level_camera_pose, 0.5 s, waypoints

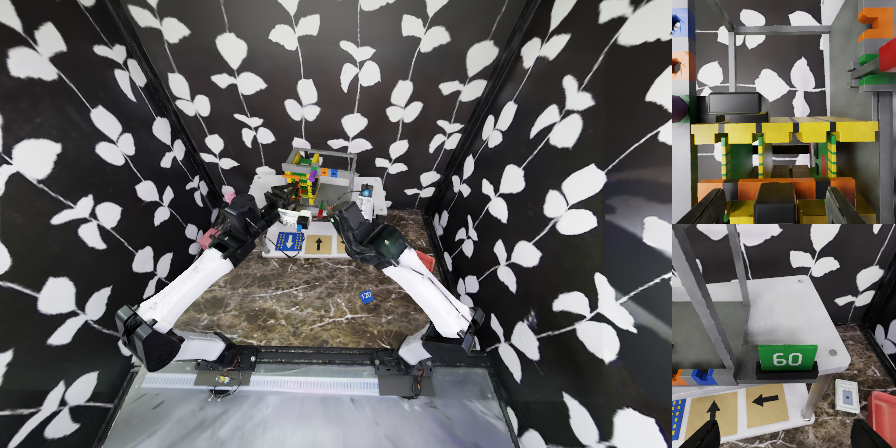R 89 491 439, 17 42 89, 98 0 -19, 77. L -118 479 517, 58 1 81, -1 100 -1, 59. Camera 908, 2 77 64, 100 -2 0
R522623360517542589598500481077 L470620379558501581499600499059

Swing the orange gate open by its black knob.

R522623360518543589598500480076 L471619380558499582501600500048
